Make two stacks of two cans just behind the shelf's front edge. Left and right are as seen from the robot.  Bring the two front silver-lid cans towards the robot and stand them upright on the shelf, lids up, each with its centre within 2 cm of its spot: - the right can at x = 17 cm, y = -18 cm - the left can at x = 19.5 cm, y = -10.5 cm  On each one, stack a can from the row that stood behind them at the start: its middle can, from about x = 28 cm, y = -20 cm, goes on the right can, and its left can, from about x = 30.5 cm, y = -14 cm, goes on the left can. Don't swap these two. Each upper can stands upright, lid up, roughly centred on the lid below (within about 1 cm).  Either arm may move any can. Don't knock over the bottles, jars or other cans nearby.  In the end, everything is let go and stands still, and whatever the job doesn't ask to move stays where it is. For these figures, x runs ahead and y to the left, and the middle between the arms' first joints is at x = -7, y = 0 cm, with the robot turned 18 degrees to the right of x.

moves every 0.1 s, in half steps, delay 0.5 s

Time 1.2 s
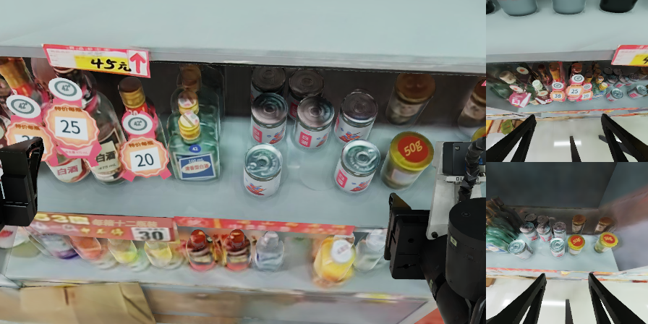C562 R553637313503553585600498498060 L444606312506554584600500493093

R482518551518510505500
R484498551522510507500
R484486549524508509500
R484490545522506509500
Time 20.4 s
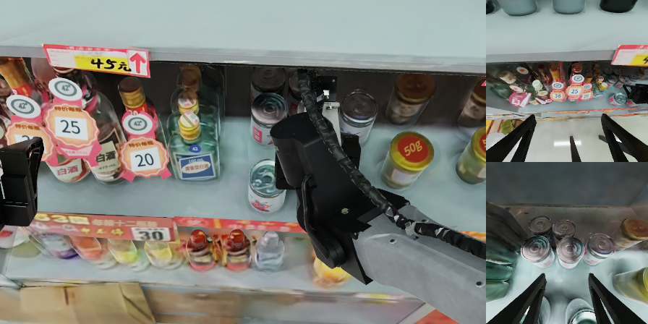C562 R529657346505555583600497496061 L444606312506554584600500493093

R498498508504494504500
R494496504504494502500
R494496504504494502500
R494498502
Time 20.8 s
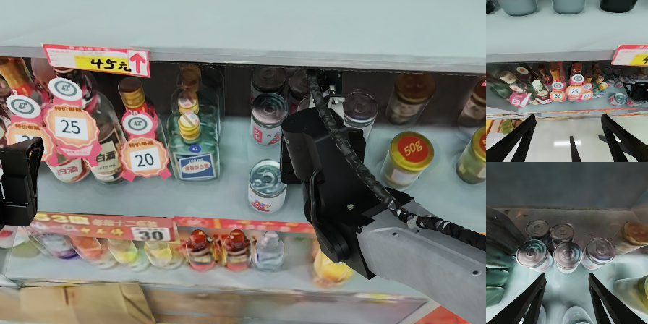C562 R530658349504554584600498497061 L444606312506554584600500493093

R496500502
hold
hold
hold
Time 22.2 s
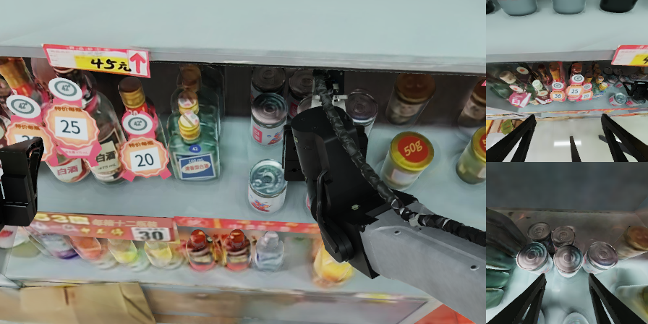C562 R530658350501553585600499500061 L444606312506554584600500493093

R493522524482498503500
R493518518484498503500
R494508510490500502460
R494500506494500502460
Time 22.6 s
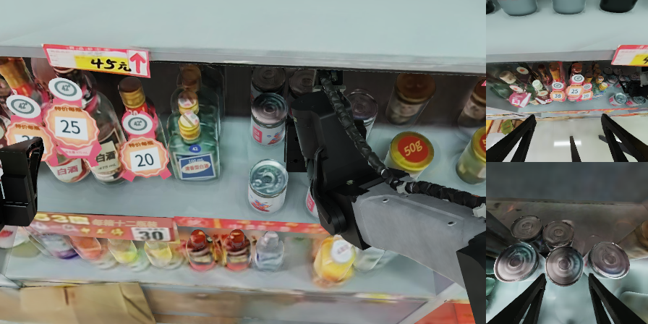C562 R531664356502561579600498499061 L444606312506554584600500493093

R496498504496500500460
R496498502496500500460
R496498502496500500460
R496476492506500502490
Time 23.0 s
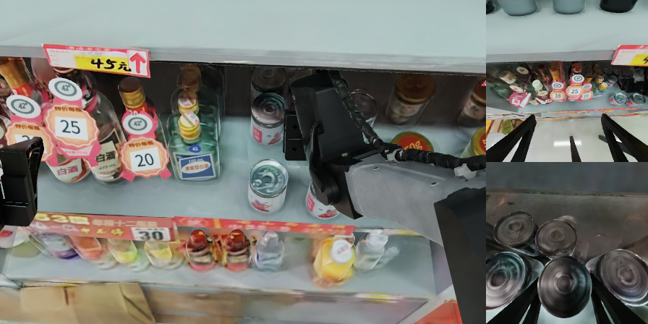C562 R531668359501567574600499500052 L444606312506554584600500493093

R495454482514500501490
R498418460526500501490
R505380444538502500490
R507350438546502502490
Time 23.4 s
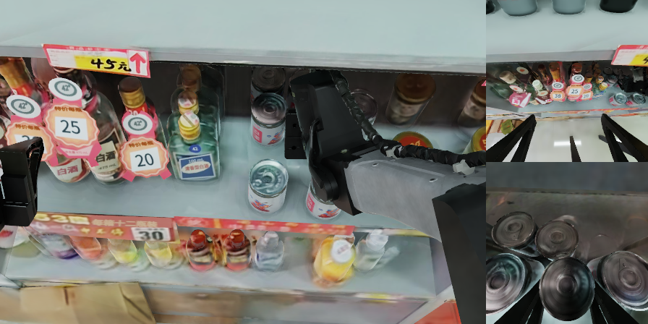C562 R531668359501568574600499500052 L444606312506554584600500493093

R513342437550504502490
R517386433526506501490
R519436431502506500490
R519478435484506499490
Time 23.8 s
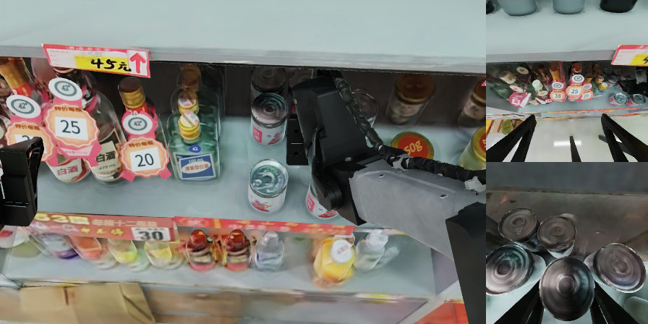C562 R531663353500564577600499501052 L444606312506554584600500493093

R516492451482506499490
R512490461488506501490
R507484470494506504490
R505482474498504506490
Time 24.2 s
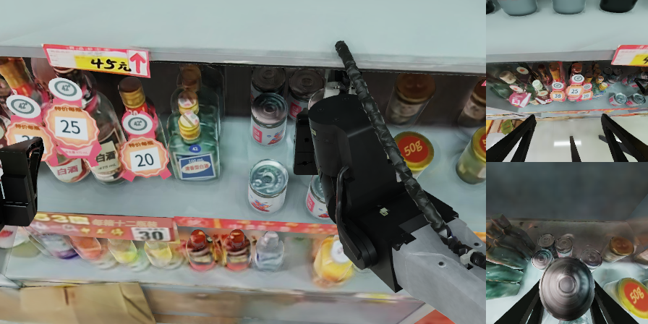C562 R531642343498549587600501502052 L444606312506554584600500493093

R503476480502504506490
R501476484504504506490
R499476486506502506490
R499478488506502506490
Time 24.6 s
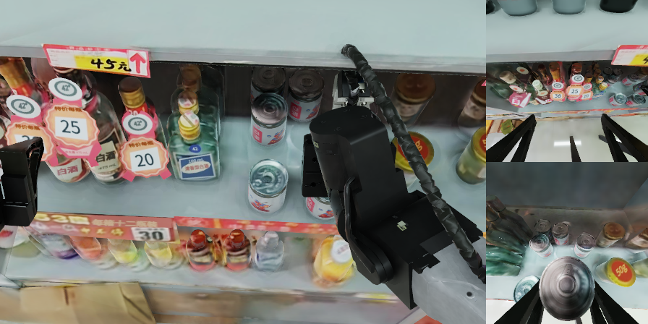C562 R534646335500561579600499501052 L444606312506554584600500493093

R499478488506502506490
R500480490506502506490
R498482494506502506490
R498480498508502506490
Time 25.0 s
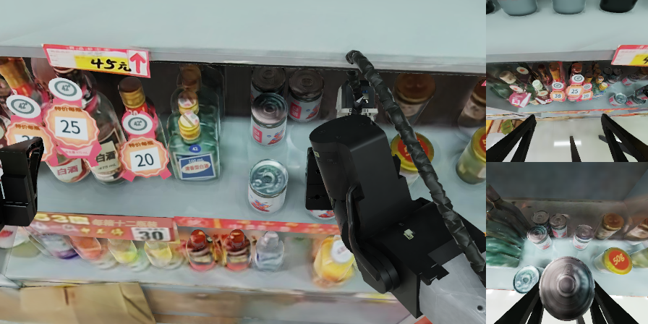C562 R534647332500564577600499500052 L444606312506554584600500493093

R498480500508502506490
R496478502508502506490
R496478502510502506490
R496480502508502504490
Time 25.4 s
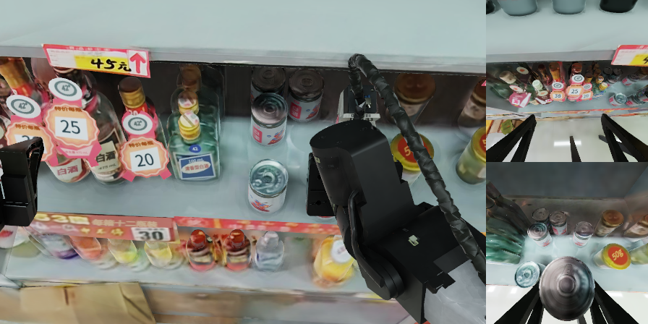C562 R535647330500565576600500500052 L444606312506554584600500493093

R500484504506502502490
R502490506
R502492506
R502492506
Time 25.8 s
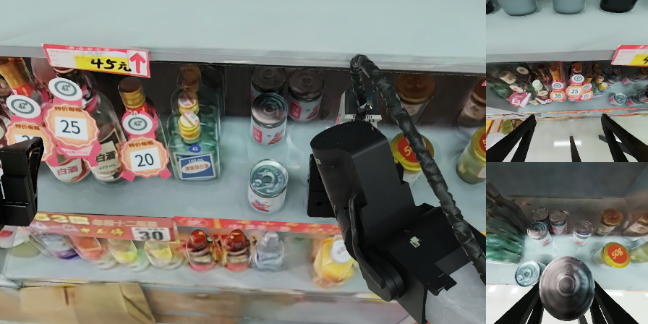C562 R534646330500565576600501500052 L444606312506554584600500493093

R500494506
R498494504
R498494504
R498496504
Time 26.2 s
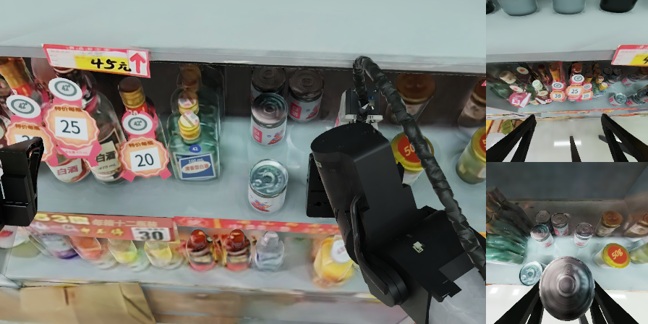C562 R534645330500563577600502499052 L444606312506554584600500493093

R498496502
R498496502
hold
hold
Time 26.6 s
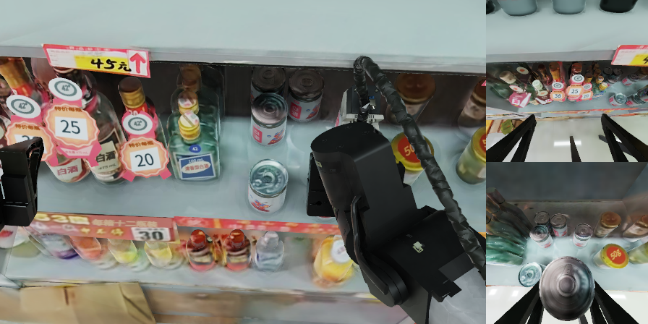C562 R534645330500563578600502499052 L444606312506554584600500493093

hold
hold
hold
hold
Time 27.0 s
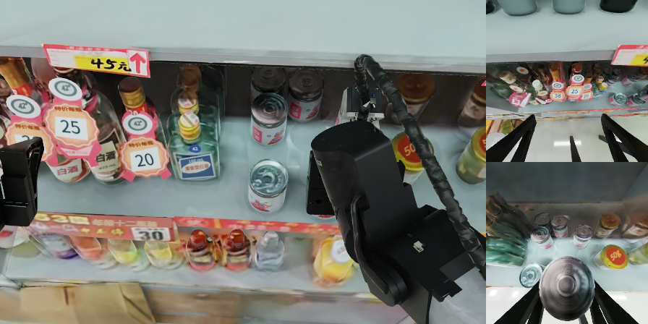C562 R534644330500562578600502499052 L444606312506554584600500493093

R498512500496498498490
R498520500494498496490
R498528500492498494490
R498530500490498494490
R498532498490498494490
R498532498490498494490
R498522498492498496529
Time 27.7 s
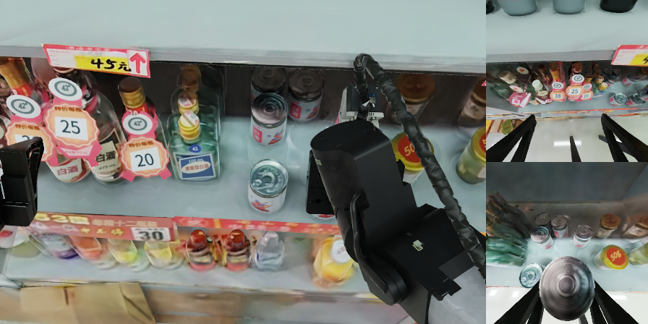C562 R534645330500563578600501499052 L444606312506554584600500493093

R500516498496498496529
R500512494496498498525
R502514492494498496500
R504516490494498496500
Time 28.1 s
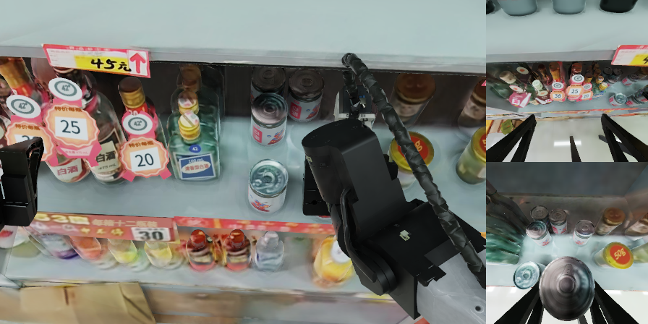C562 R534649331502567574600498499052 L444606312506554584600500493093

R504516490494500496500
R505508468494500496500
R505498444494500496500
R501486422494500496500
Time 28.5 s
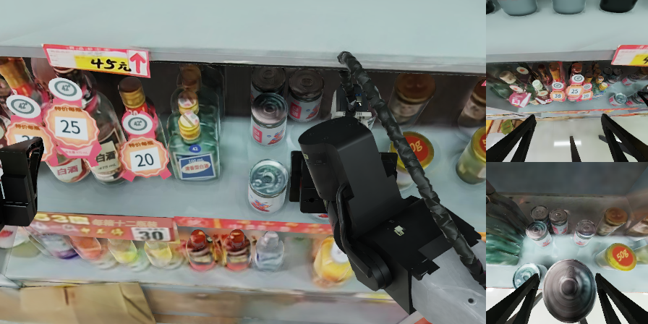C562 R533649332502566575600499499079 L444606312506554584600500493093

R498480410496504498500
R505490424494508496500
R486502455496514496500
R467510481500518496500
R450512498504520496500
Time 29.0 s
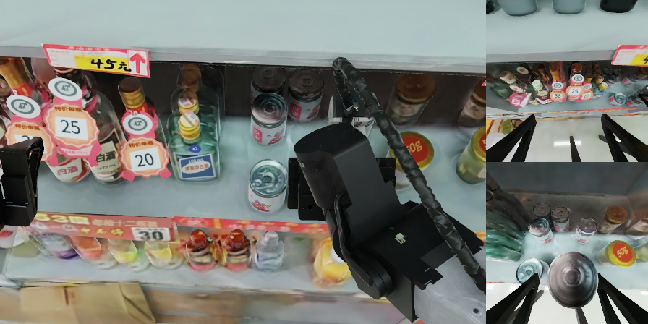C562 R531647326499566575600499502079 L444606312506554584600500493093

R441514513508520498483
R443510525512520501483
R443498531516520507491
R460500554518516507500
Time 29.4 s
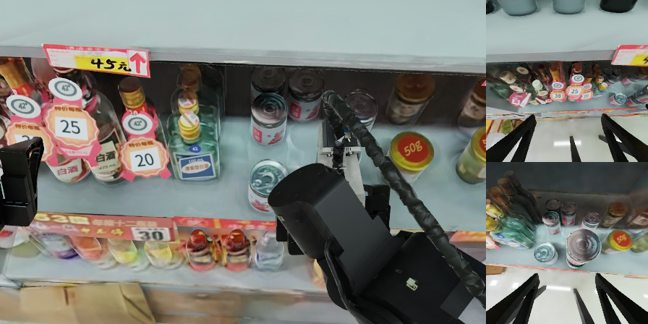C562 R526644318498566575600500503079 L444606312506554584600500493093

R479508571518512507500
R494512580516508503500
R504518586516506501500
R504526584514500497500
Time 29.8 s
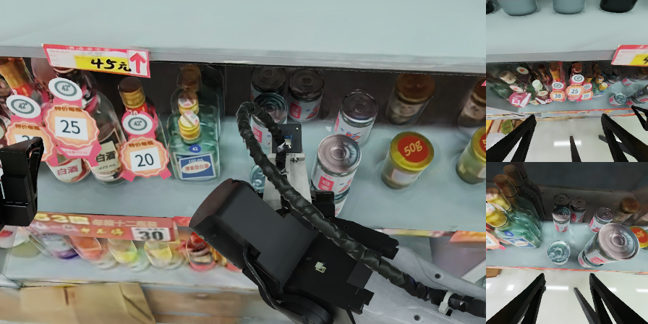C562 R514649320505566575600495498063 L444606312506554584600500493093

R505528578512498497500
R502524554508496498500
R498520542506494498500
R498520534504494498500
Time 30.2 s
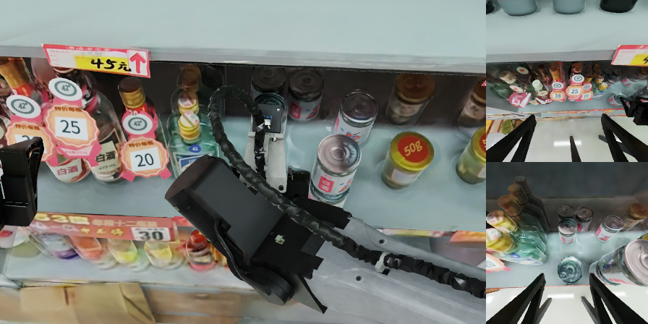C562 R511651331507560580600499491063 L444606312506554584600500493093

R504524534
R505524530502496498500
R503520524
R501516520
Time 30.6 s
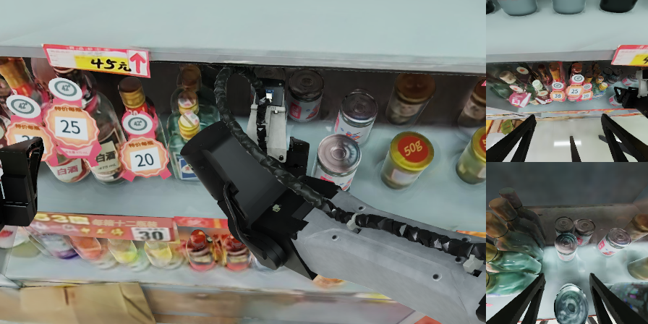C562 R511653342508555583600500490063 L444606312506554584600500493093

R503518516
R505520516
R503518516500498498500
R503516514
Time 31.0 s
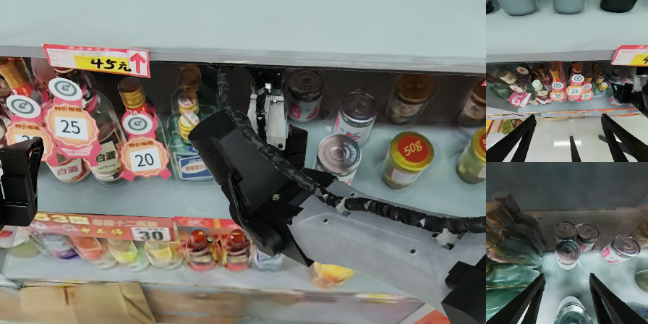C562 R512655348508553585600500491063 L444606312506554584600500493093

R500512510
R502508506
R502508502
R502510500
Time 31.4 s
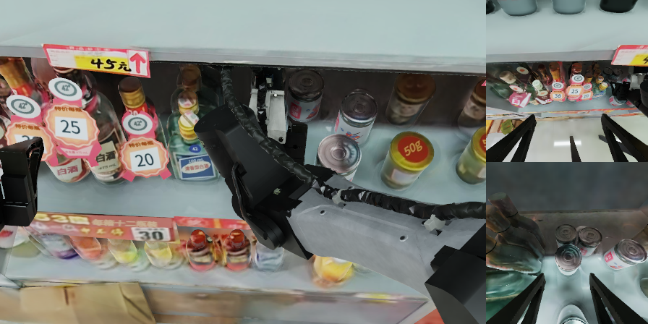C562 R512656350508553585600499492063 L444606312506554584600500493093

R502510500
R502510500
R502510500
R502508498
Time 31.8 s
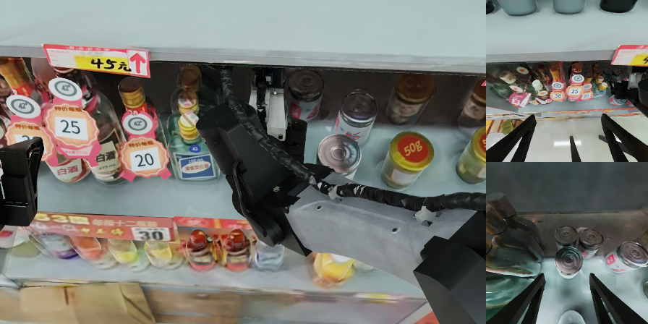C562 R512656351507552585600499492063 L444606312506554584600500493093

R502506498
R502504498
R502504498
R502504498
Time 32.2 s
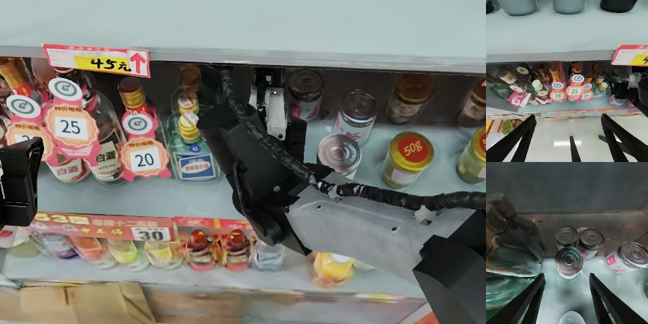C562 R512657352507552585600499492063 L444606312506554584600500493093

R502504498
R502504498
R502504498
R502504498
R502504498
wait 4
R504512508494500500500
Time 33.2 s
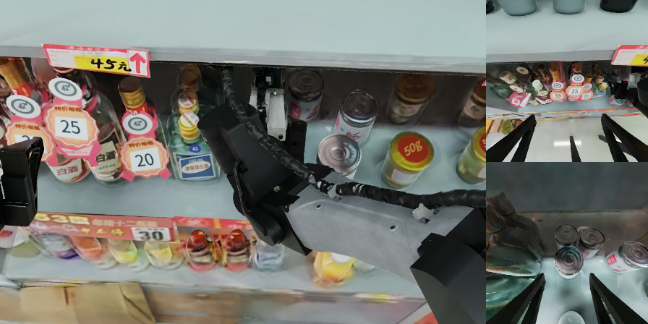C562 R512657351507553585600499493063 L444606312506554584600500493093

R507524516488500501500
R507538528480500501500
R502538536478498503500
R494530538478498505500
R491528532480496505500
R491522522482496505500
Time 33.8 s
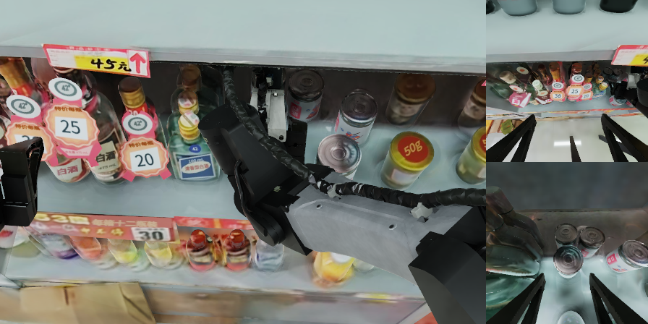C562 R514661352508556583600498492063 L444606312506554584600500493093

R493518516486496503500
R494508510490498502460
R492500506494498502460
R494496504496498500460
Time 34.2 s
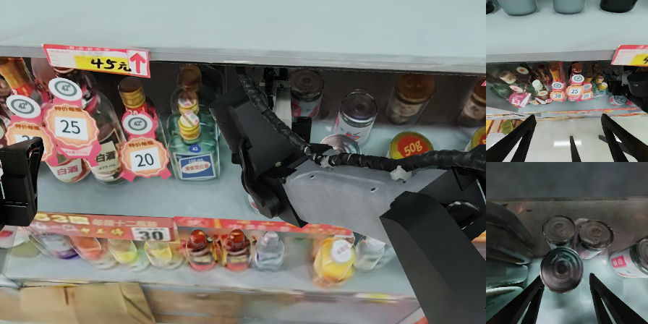C562 R515666358508563577600498491063 L444606312506554584600500493093

R496496504498498500460
R494496504498498500460
R494476496504498500490
R494458490510500500490
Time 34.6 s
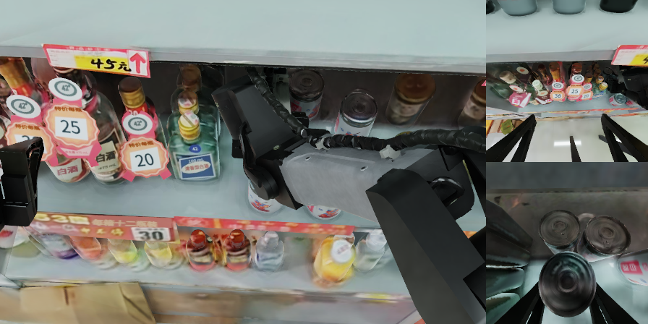C562 R515669359507567574600499492051 L444606312506554584600500493093

R493428476520500499490
R496398464530500499490
R496366454540502500490
R500350452546504500490
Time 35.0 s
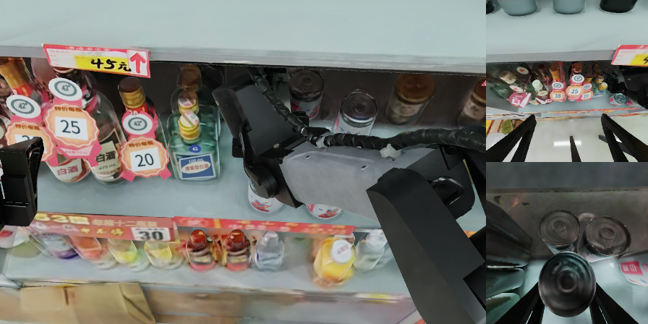C562 R515669359507567574600499492051 L444606312506554584600500493093

R505362444536506500490
R513382433524508501490
R517424431504508502490
R519460435490510504490
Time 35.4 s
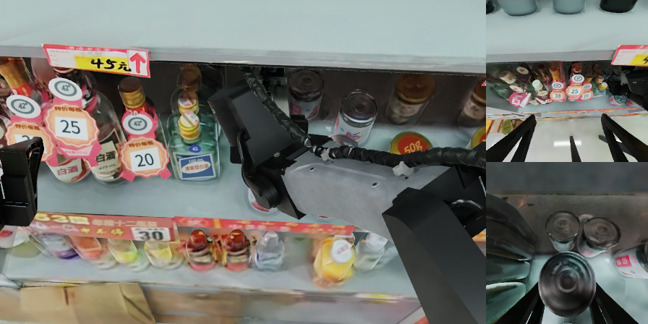C562 R513662354505563578600498495051 L444606312506554584600500493093

R518482447482510505490
R512486457486510507490
R506482466492506508490
R501480472498504510490
